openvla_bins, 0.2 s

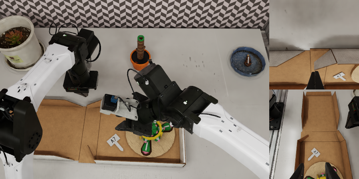R -39 87 676, -69 30 65, 5 -88 46, 35. L -167 13 848, 1 53 85, 100 3 -3, 0. Camera 851, 0 -46 -89

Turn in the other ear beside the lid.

129 127 128 129 128 128 92 128 129 131 128 128 128 0
